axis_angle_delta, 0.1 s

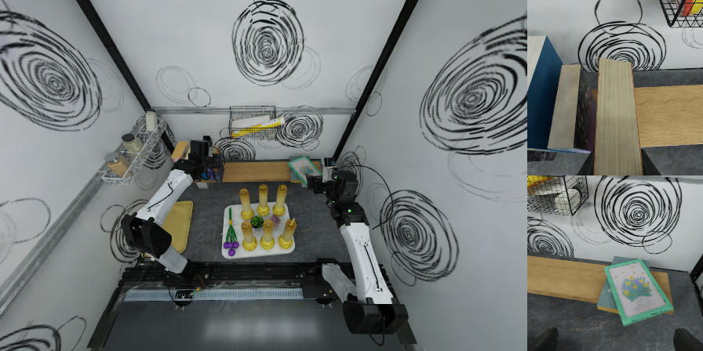R 335 -278 346, 93 16 -33, 17 -98 0, 90. L 472 207 305, 80 -1 -59, -1 -100 1, 28. Camera -110 -40 885, 63 -1 -78, -1 -100 0

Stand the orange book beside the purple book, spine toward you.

right rotation: -0.05 -0.98 0.17 0.1; gripper: 9.0
left position: 0.8 0.1 -1.3; rotation: 0.49 0.87 0.05 1.2; gripper: 1.2
